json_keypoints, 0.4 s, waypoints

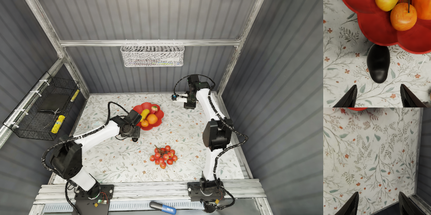R 462 -238 192, 36 11 -93, 93 -14 34, 58. L 307 114 95, 33 -2 -94, -7 -100 0, 60. Camera -129 -63 893, 63 -1 -78, -2 -100 -1
{"right": {"points": [419.4, -251.9, 303.0, 425.9, -232.8, 178.4, 498.5, -243.6, 205.0]}, "left": {"points": [267.0, 115.8, 207.7, 304.2, 73.6, 94.4, 309.7, 153.4, 94.7]}}

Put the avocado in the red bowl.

{"right": {"points": [419.3, -251.9, 303.0, 425.3, -232.6, 178.2, 499.0, -243.5, 205.3]}, "left": {"points": [289.5, 112.5, 139.9, 325.8, 56.8, 26.9, 333.9, 162.3, 27.0]}}
